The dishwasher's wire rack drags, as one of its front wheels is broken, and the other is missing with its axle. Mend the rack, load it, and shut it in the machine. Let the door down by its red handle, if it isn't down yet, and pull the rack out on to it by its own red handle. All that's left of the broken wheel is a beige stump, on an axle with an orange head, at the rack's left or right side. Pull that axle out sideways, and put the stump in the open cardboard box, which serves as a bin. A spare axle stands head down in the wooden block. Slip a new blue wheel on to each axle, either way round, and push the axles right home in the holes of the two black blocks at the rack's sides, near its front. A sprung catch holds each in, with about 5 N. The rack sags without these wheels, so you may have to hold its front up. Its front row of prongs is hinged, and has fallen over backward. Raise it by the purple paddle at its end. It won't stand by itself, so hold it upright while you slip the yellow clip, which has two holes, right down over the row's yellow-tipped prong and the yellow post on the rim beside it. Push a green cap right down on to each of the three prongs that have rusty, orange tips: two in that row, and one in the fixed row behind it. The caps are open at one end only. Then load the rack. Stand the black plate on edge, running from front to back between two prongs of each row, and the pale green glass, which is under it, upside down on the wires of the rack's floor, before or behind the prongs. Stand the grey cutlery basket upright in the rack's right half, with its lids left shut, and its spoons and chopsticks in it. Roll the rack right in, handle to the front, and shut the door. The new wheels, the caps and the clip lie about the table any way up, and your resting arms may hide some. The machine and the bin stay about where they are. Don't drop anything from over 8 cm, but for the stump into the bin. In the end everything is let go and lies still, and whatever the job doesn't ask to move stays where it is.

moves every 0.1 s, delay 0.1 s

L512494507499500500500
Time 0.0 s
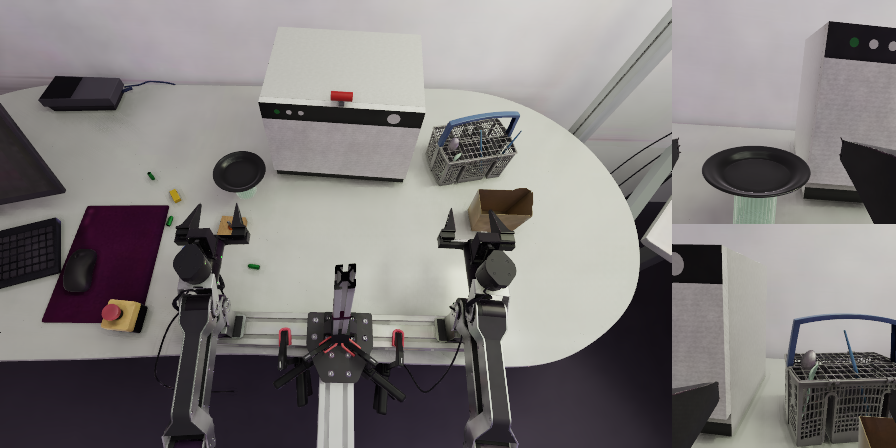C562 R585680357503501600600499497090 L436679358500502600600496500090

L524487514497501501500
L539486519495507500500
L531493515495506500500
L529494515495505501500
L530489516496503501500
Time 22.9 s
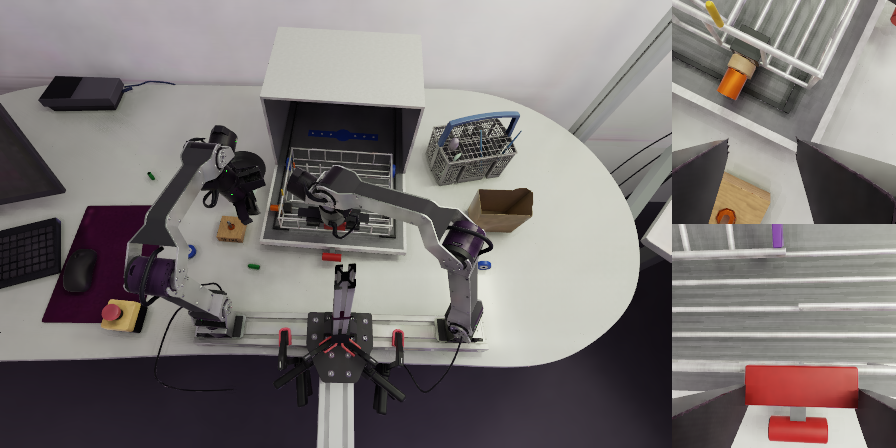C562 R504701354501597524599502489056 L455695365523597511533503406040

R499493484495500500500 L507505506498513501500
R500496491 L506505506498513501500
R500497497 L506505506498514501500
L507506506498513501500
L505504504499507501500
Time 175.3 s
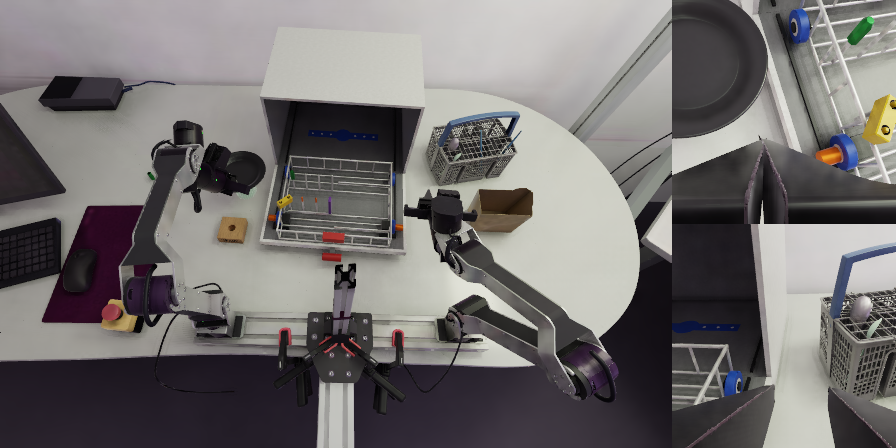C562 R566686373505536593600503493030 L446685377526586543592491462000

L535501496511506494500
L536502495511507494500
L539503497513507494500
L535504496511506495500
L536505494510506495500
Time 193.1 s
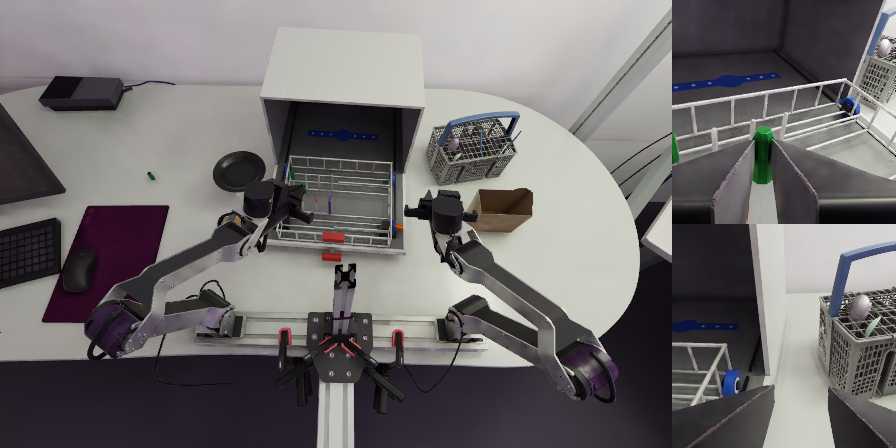C562 R567686373506536593600503493030 L486684374548540578586494450011

L512507500502501499490
L511505500502502499490
L510504500502502499490
L510504501502501499490
L510504500502501499490
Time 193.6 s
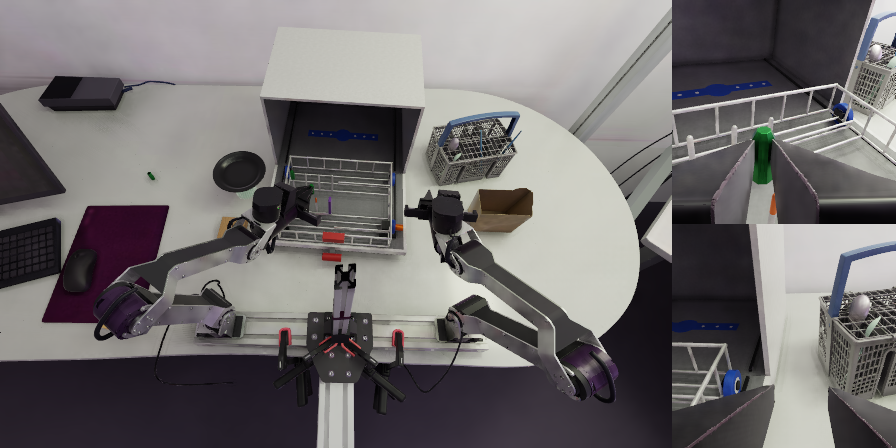C562 R567686373506536593600503493030 L491686375550534580586495449011

L508504500
L505503499
L503501499
L502499499
L502499499
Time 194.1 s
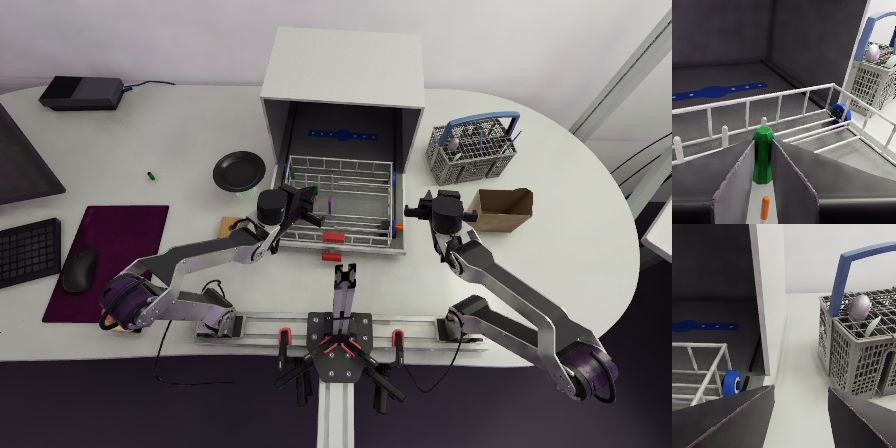C562 R567686373506536593600503493030 L492687375550533580585496448011

L502499499
L502499499
L502499499
L502499499
L502499499
L502499499
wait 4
L499505500
L498509500
L498512499
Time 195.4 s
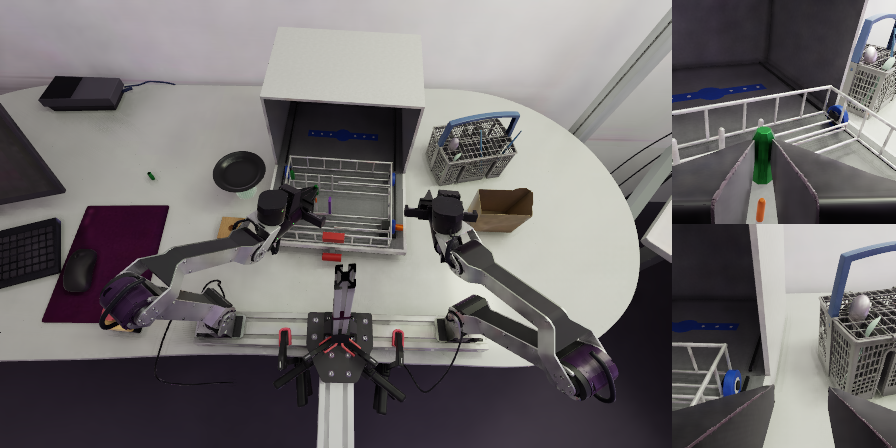C562 R567686373506536593600503493030 L493687375551532580585495447011

L498513499
L499510499
L499510499
L499510499
L499511499
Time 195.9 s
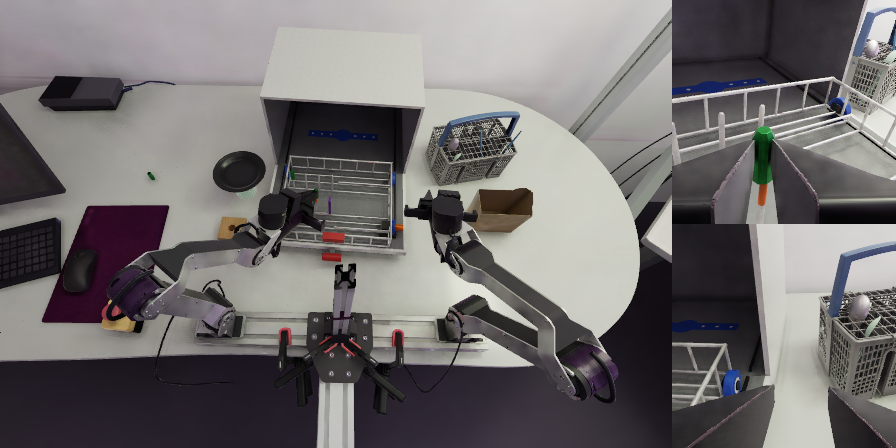C562 R567686373506536593600503493030 L493690375551532580585495447011

L498510499
L498509498
L498508498
L498509498
L497509498
L498509498
L498509498
L498509498
L497509498
L497509498
L498508498
L498508497
L498508498
L498502498
L498496499
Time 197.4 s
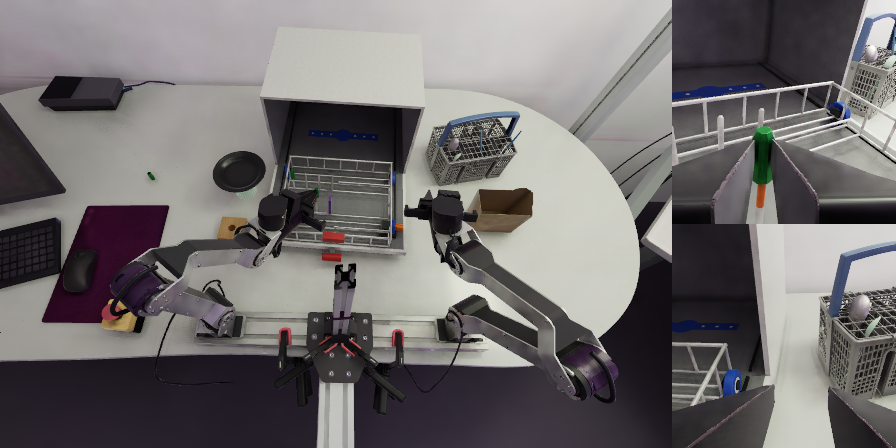C562 R567686373506536593600503493030 L493690375552530580585495447011

L499490500
L500484501
L501485502
L501486503503500498490
L500493502
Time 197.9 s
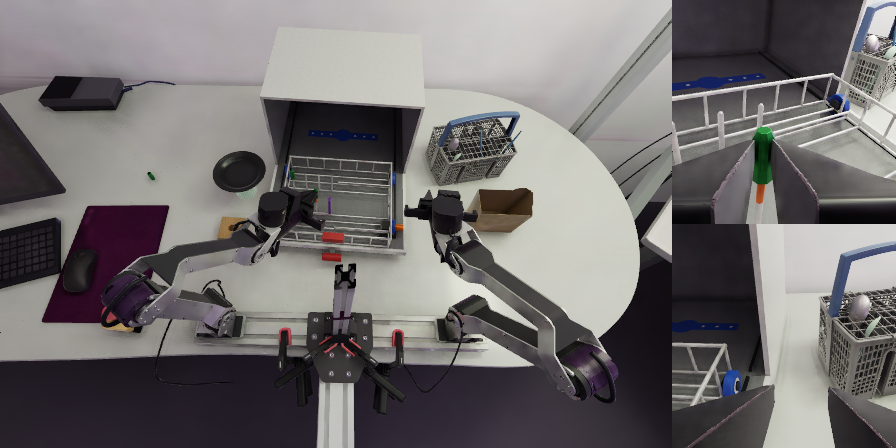C562 R567686373506536593600503493030 L493689374551535579585495447011

L500495501
L500496501
L500496501
L500496501
L500496501
L500496502
L500496502
L500496501
L500496501
L500496501
L499500501
L499503501502500499490
L499503501
L498508499
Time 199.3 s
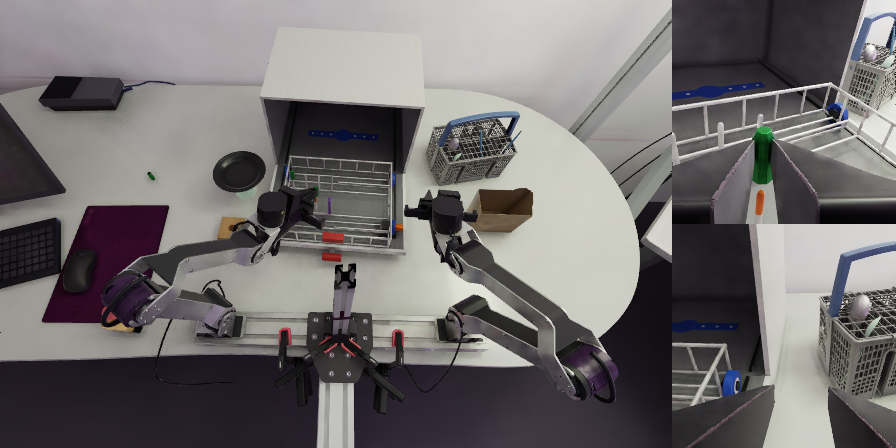C562 R567686373506536593600503493030 L493688375551532579585495447011

L499507500
L499507500
L499504500
L499502500
hold
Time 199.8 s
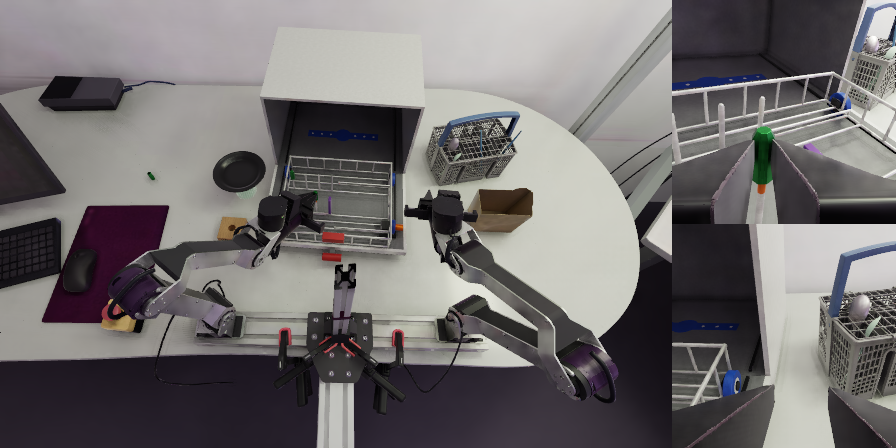C562 R567686373506536593600503493030 L492692374551533579585495447011

L500498501
L500498501
L500497501
L500497501
L500497501
L500497501
L500497501
L500497501
L500497501
L500498501
hold
L500505500
L500512500
L500513499
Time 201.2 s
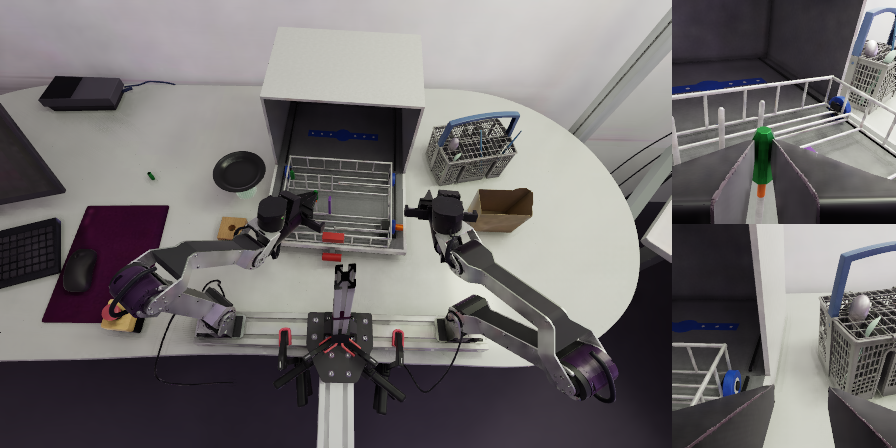C562 R567686373506536593600503493030 L493692375552530580585495447011

L499510499
L500503499500500500517
L500500499500500500517
L500501499500500500514
hold
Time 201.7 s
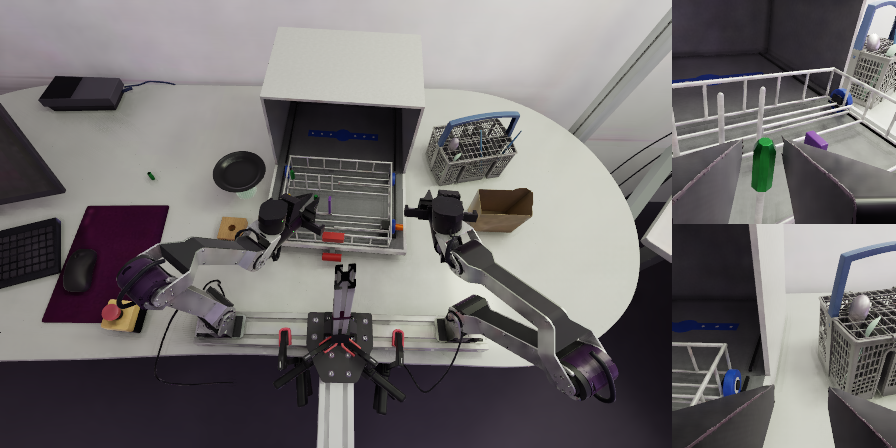C562 R567686373506536593600503493030 L492695374552531580585495447026

hold
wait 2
L497488496
L493474493
L480473499501495500500
L470478508502490499500
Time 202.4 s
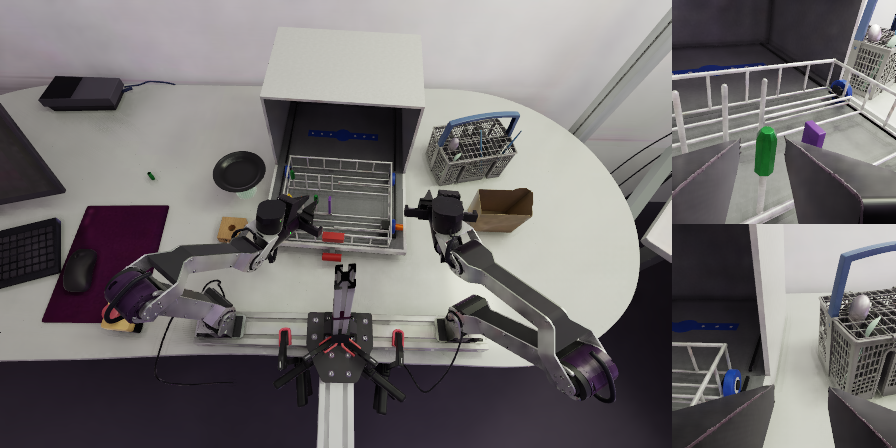C562 R567686373506536593600503493030 L490693372550535579585495448027

L470489510501489500500
L469496510500489500500
L465500511499488500500
L461501513499486500500
L473502509499490501500
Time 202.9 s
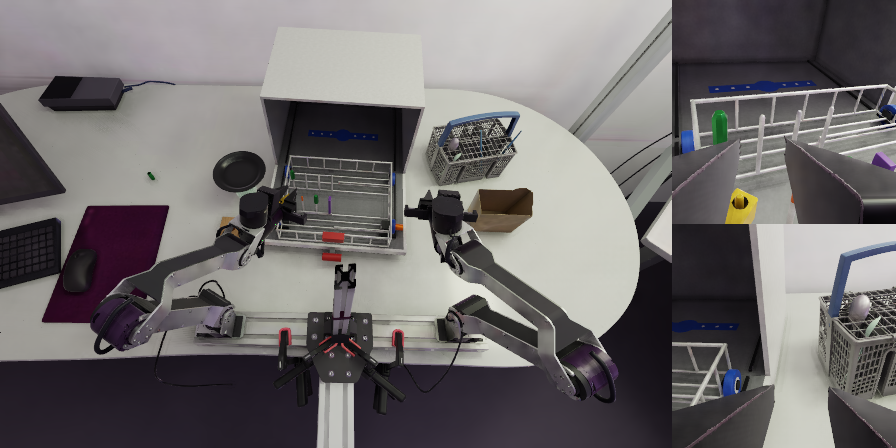C562 R567686373506536593600503493030 L476689378535534587593496464027

L473502508499490501500
L468503510499489501500
L460503513499486501500
L473503508499490501500
L473503508499490501500
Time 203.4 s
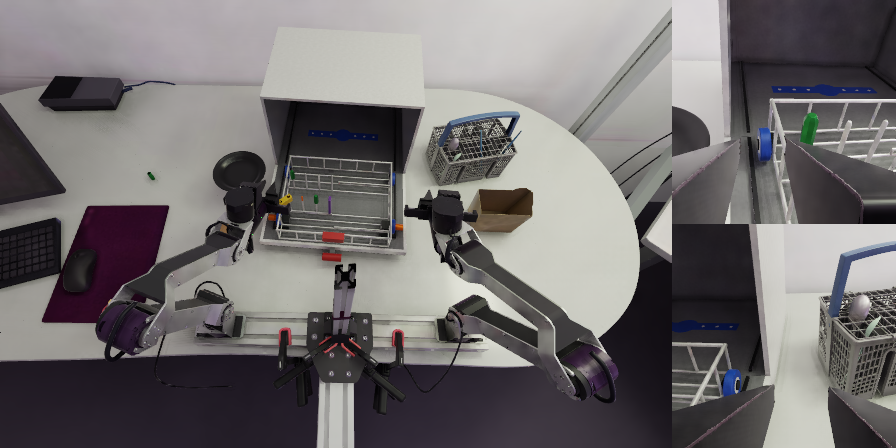C562 R567686373506536593600503493030 L461689383519535592598497481027

L468503510498489500500
L461504513498486500500
L473502509499491500500
L474501510499491501500
L468501511499489501500
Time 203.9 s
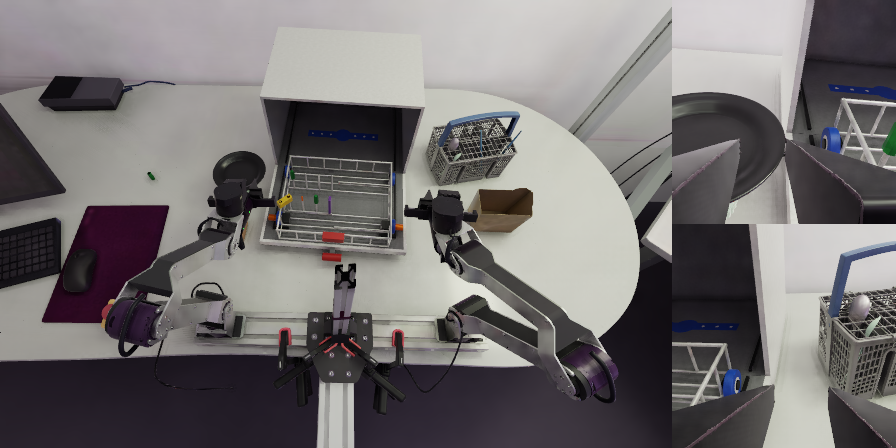C562 R567686373506536593600503493030 L448692386503538592600497498027

L461502513499486501500
L473501509499490501500
L474501510499491501500
L469502512499489500500
L461503513499486501500
